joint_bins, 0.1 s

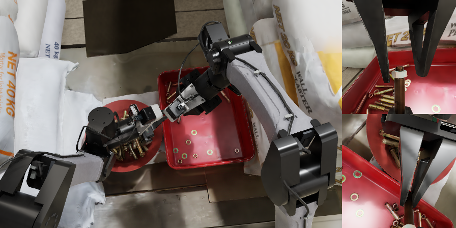R joints 13 121 110 -72 -31 -115, 405 -74 244, -2 53 -85, 77 55 33, 34. L joints -22 119 51 59 44 22, 404 -33 215, 38 -92 -13, -90 -33 -27, 9. Camera 52 -21 934, 44 -3 -90, -10 -99 -2

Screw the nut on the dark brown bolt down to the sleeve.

128 128 128 128 128 128 96 128 128 128 128 128 128 0
